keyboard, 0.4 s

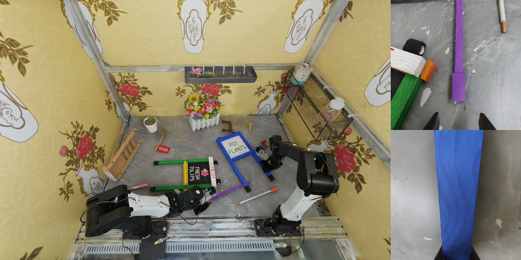R 397 871 436, -2 100 4, 92 0 39, 20. L 48 840 263, 64 69 33, 39 8 -92, 40. Camera 889, -1 76 65, 100 1 0

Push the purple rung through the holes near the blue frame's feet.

R> x20 L> d21 f17 w11 k5 j10
